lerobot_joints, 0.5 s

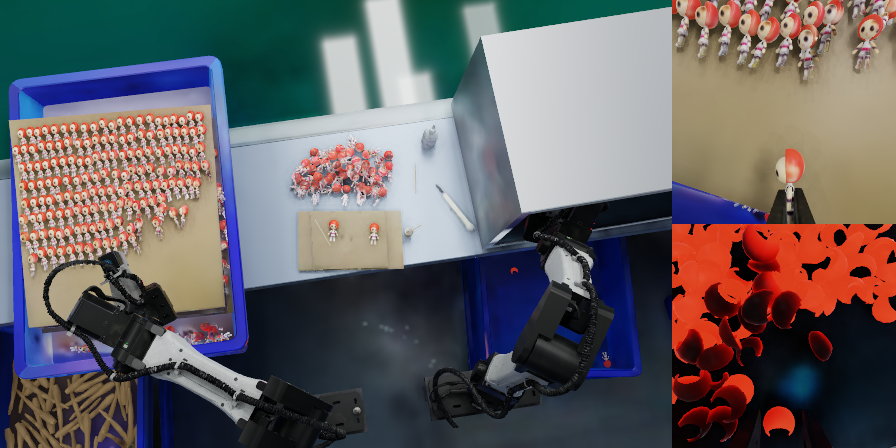R joints -34 96 42 -6 -7 -11, 309 -353 17, 47 -18 -86, -36 -93 -1, 26. L joints 55 86 68 -49 20 33, 245 413 158, 50 10 -86, 29 -95 6, 5. Camera 29 110 1413, 23 -3 -97, -15 -99 0
{"right_j1.pos": -34.1, "right_j2.pos": 96.4, "right_j3.pos": 42.3, "right_j4.pos": -6.2, "right_j5.pos": -6.7, "right_j6.pos": -11.2, "right_grip.pos": 27, "left_j1.pos": 55.0, "left_j2.pos": 85.7, "left_j3.pos": 67.7, "left_j4.pos": -48.6, "left_j5.pos": 20.2, "left_j6.pos": 32.8, "left_grip.pos": 5}

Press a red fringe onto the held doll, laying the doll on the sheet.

{"right_j1.pos": -34.0, "right_j2.pos": 96.3, "right_j3.pos": 41.8, "right_j4.pos": -6.3, "right_j5.pos": -6.5, "right_j6.pos": -11.2, "right_grip.pos": 19, "left_j1.pos": 55.0, "left_j2.pos": 85.7, "left_j3.pos": 67.7, "left_j4.pos": -48.6, "left_j5.pos": 20.2, "left_j6.pos": 32.8, "left_grip.pos": 0}
